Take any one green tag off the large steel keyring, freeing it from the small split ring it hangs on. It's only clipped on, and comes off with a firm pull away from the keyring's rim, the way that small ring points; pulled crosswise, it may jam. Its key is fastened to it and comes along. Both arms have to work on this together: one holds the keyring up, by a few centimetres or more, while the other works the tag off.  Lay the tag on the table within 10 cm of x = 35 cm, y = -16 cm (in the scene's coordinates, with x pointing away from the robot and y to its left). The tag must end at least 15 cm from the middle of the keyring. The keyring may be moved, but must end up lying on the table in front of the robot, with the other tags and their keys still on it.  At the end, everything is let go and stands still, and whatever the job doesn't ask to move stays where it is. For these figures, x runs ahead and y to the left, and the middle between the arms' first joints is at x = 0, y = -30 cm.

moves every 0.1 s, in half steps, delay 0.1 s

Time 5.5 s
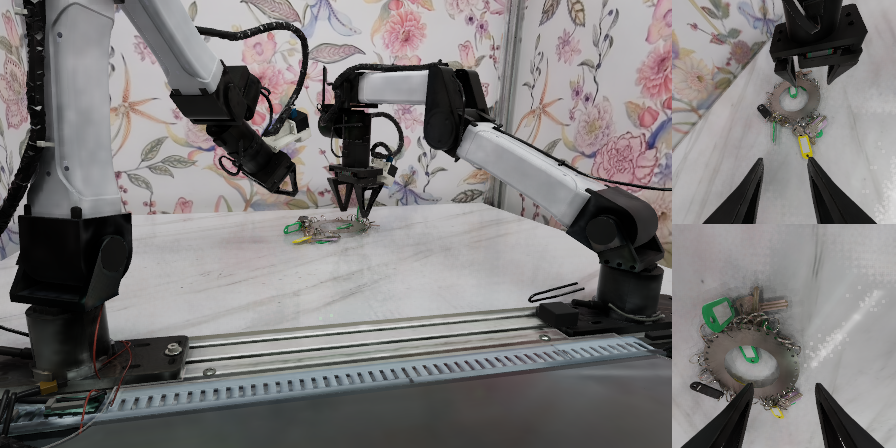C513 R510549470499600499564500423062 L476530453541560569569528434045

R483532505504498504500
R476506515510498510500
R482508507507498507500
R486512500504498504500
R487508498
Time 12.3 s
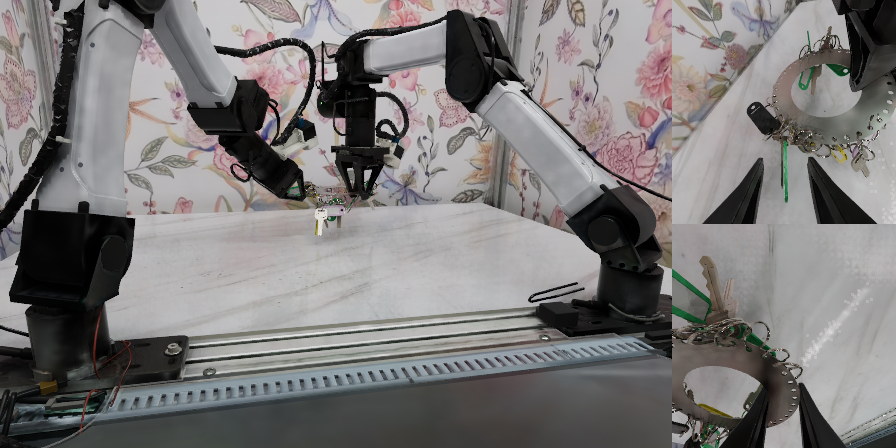C513 R511535457499600500565501424028 L479534463545559567566529431045

R501510499
R501508499
hold
hold
hold
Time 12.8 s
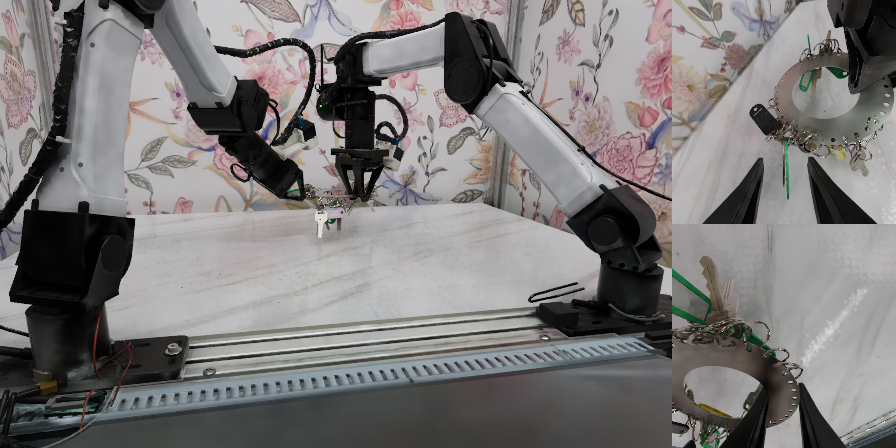C513 R511536457499600499565500424028 L479534463545559567566529431045

hold
hold
L500502497500500500460
L499504496500498500460
L499504496500498500476
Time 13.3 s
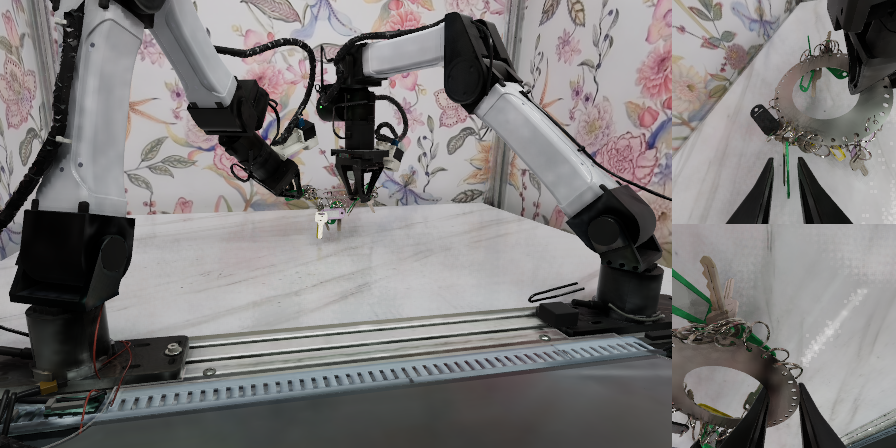C513 R511536457499600499565500424028 L479534463545559567566529430013

L499504496
L499504496
L499504496
R504498499 L490506496
R507498499 L483504494
R516498499 L462504492
R523496500 L441502488
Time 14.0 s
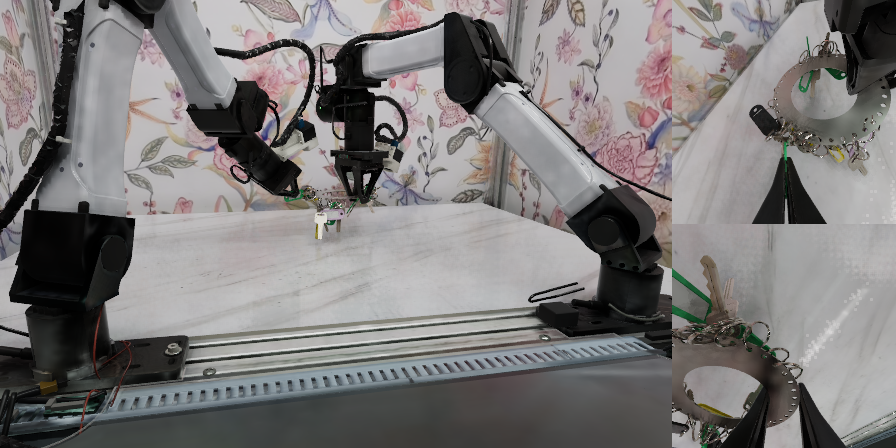C513 R510537457499600499565500424028 L479535463545559567566529430001

R530490502 L418496488
R547478508 L401484490
R563476511503506494490 L383486489503492506500
R582474515503508489490 L366488488503488509500
R590476518502510484490 L379498476490486504500
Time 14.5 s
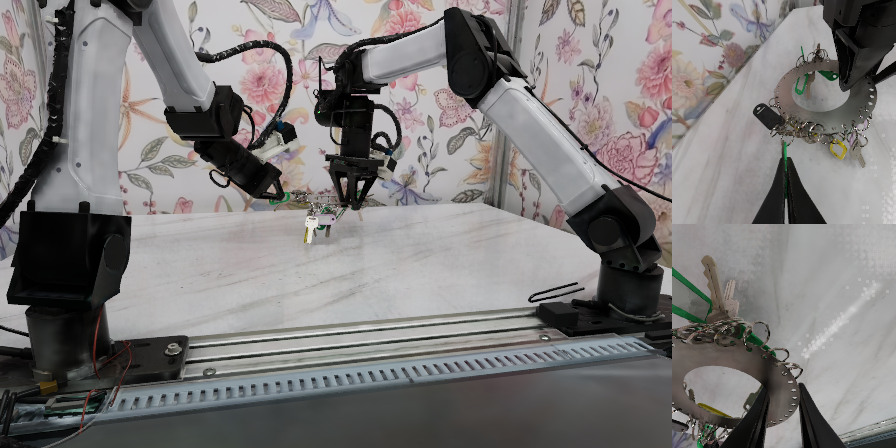C513 R509540456494600497567502426028 L468535461549557566565526429002

R553472521506504494490 L440506453477500494500
R521474519510498502490 L504514427463512483500
R508480514507496504490 L525518411458514474500
R505488517508496506490 L527524404451510470500
R504498521508498506490 L527528401448506467500
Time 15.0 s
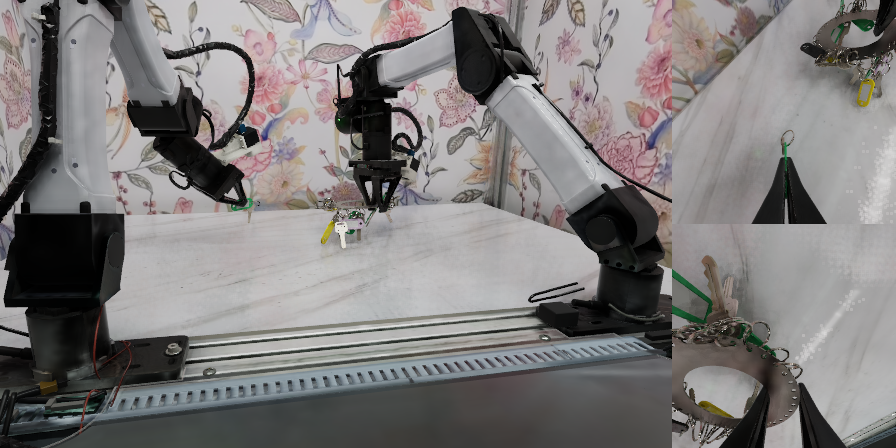C513 R520542459502600495564495424028 L455538455547564561569516430002

R504510521508498506490 L531540400445506464500
R507516524508500506490 L534546400441504462500
R507526524507500504490 L531548411445504464500
R505530523507500504490 L528552420447504465500
R498530518504498507490 L525558428448504467500
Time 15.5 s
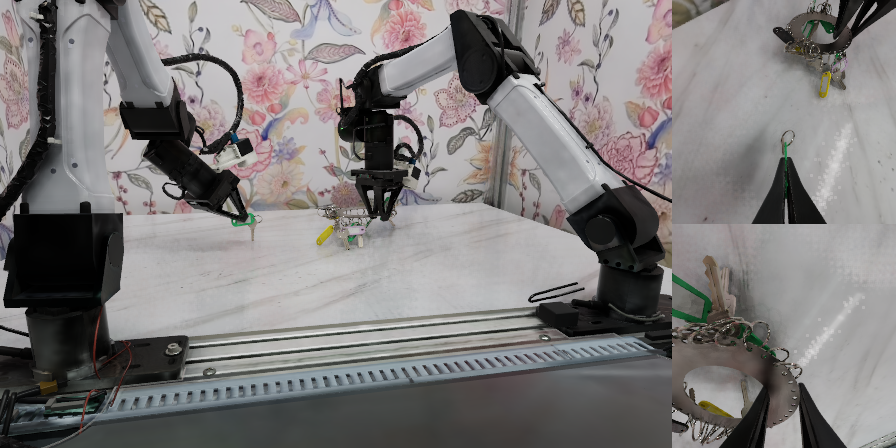C513 R521547461501600497565497424028 L457544444558568544569488428002

R497532514503498506490 L522558434451502470500
R494524517504500507490 L519550442455502474500
R494524517503500506490 L519540451461502477500
R497520514 L516524459469502480500
R496518513 L515510469475502483500
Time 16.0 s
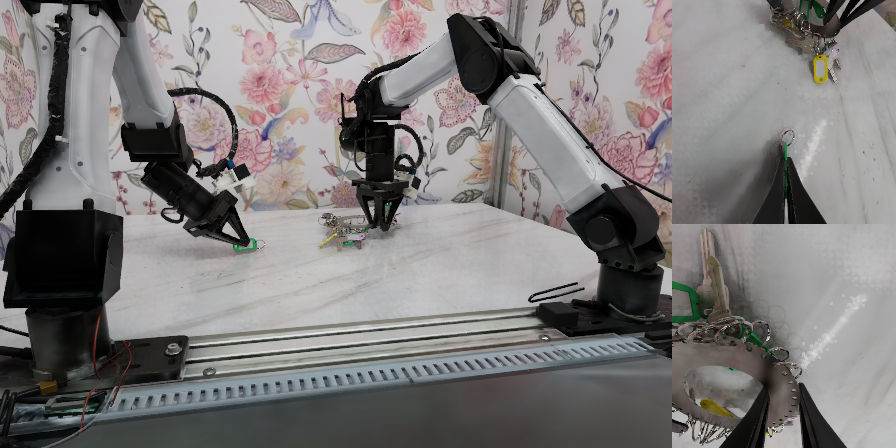C513 R521552462501600499565498424028 L459553438566568531566467432002

R498518510 L512510469476500487500
R500516508 L512510469478500488500
R501514507 L512510469479500490500
R500514506 L509510469479500490500
R500514506 L510510470480502491500
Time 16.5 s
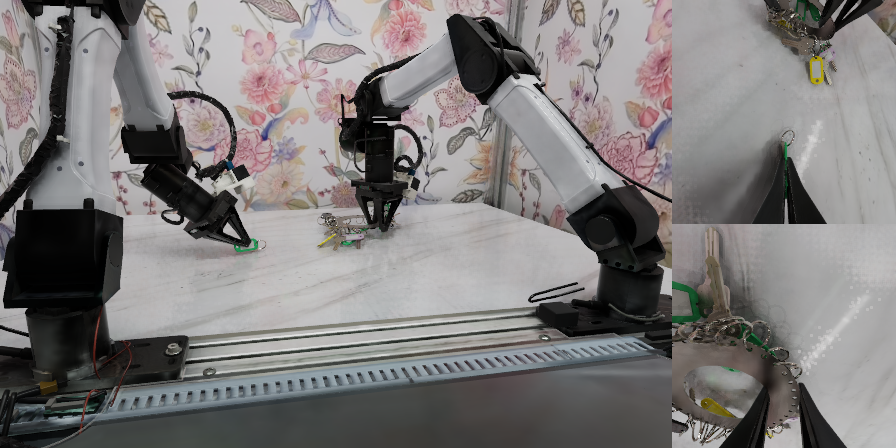C513 R521552462500600499565500424028 L460554438568567529565464433002

R500512506 L509508472482500493500
R500508503 L506508475485500496500
L503508480487500498500
L500508486492500500500
R500502497 L499508490
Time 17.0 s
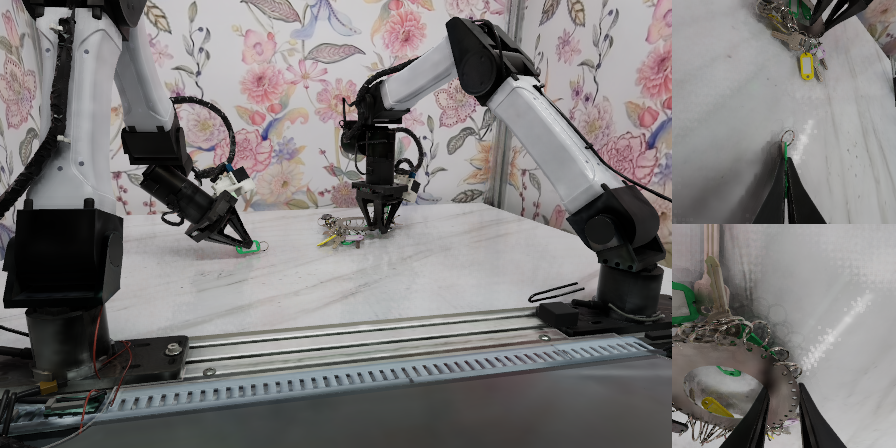C513 R521554463499600499565501424028 L461554435571566525562457435002

R500502497 L497508494
R500502497 L497508497
R501502496 L496506499
R500502497 L496506499
L497506500
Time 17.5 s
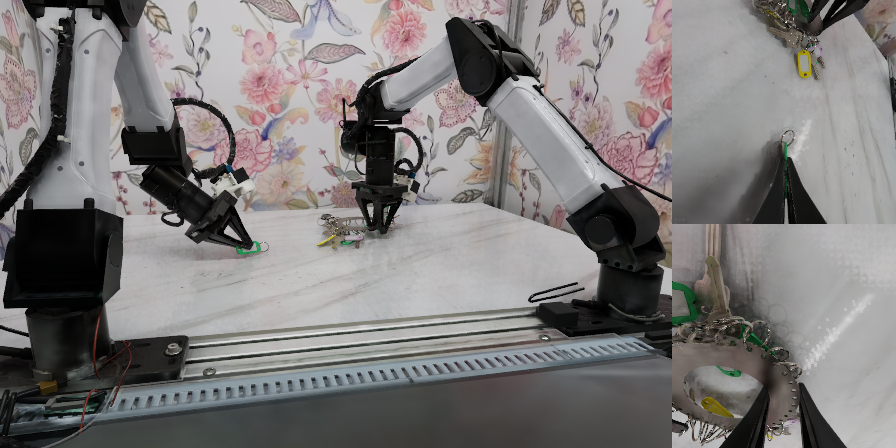C513 R521554464498600500565501424028 L461554434572566524562455436002

L497506500
L497506500
R501500496 L497506500
R501500496 L497506500
R501500496 L497506500
R501500496 L497504500
R501500496 L497504500
R501500496 L499504499
R501500496 L499504499
R501500496 L499504499
R501500496499500499530 L499504499499500501527
R501500496500500500530 L499502499499500501527
R500500497500500500526 L503498500501500499519
R497498506 L503494506
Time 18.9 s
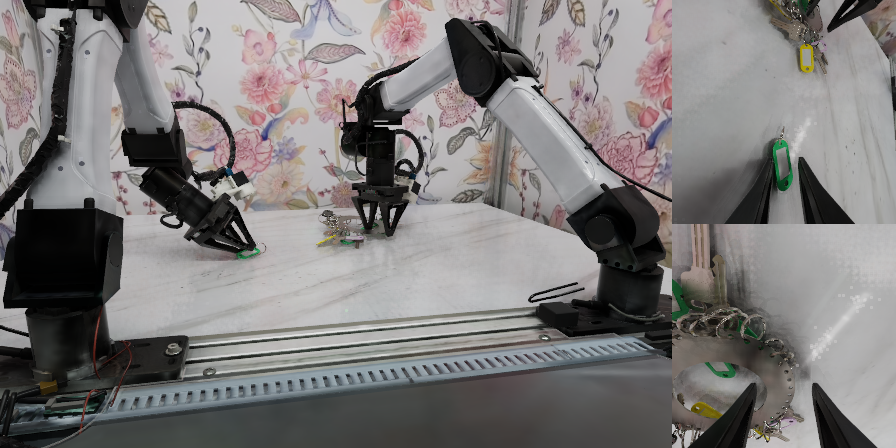C513 R521554462499600497565499424056 L461555433571567522563454437026

R497498508 L500494506
R497498508 L500496506
R497484508 L496482501
R498468507 L490470496
R498436507 L480440486
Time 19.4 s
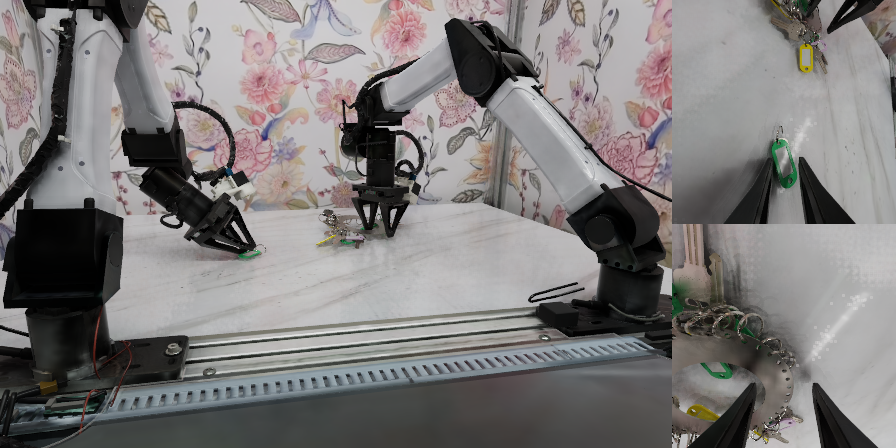C513 R522555462499600497565498424057 L461555433571567522563454437027

R496404510 L468414476
R497402508 L472402477509502497500
R501416501 L485396487513504493500
R510452490 L500414500516506490500
R510470490 L507432510516506490500
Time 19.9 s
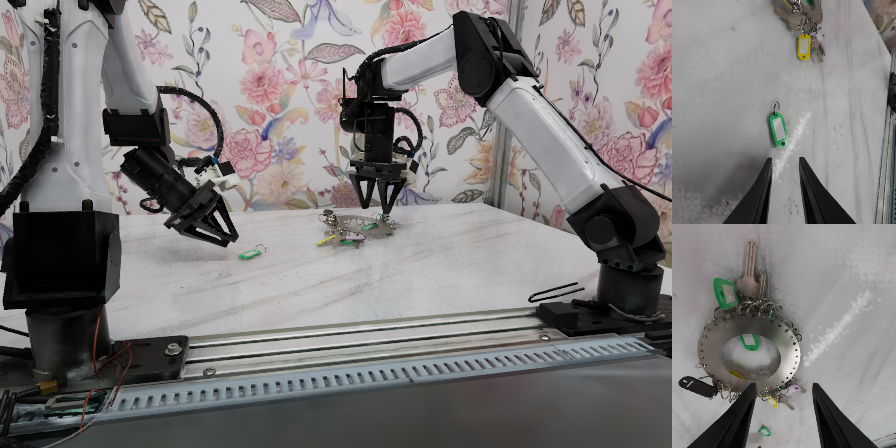C513 R520542464497600500565502424057 L454549427567571520566454441027

R507482496 L510442513517504489500
R504482501 L508442520519504490500
R501482504 L508442523520502489500
R500482506 L508442526521502490500
R500482506 L510448521520502489500
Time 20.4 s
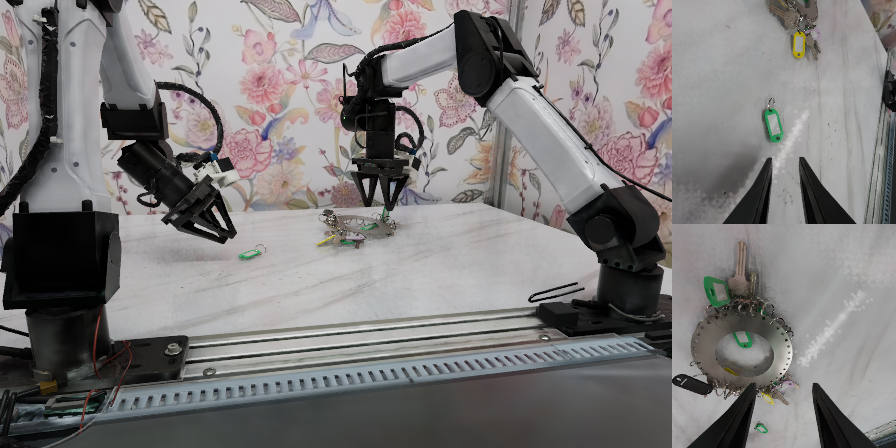C513 R521541463499600497565499424057 L454547426567572519566454440027

R500486506 L511458517514502489500
R501490504 L511476509509502489500
R501492501 L510490504503502492500
R501492501 L506496500
R501492501
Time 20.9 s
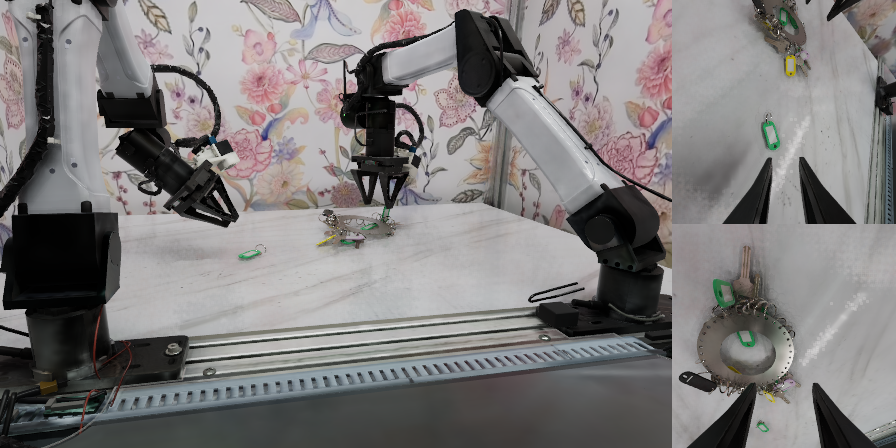C513 R521540463499600498565500424057 L455541429570567523563456436027

R501492501
R499492501
R499492501 L499504501
R500494500 L499504501
R500494500 L499504501
L499504501
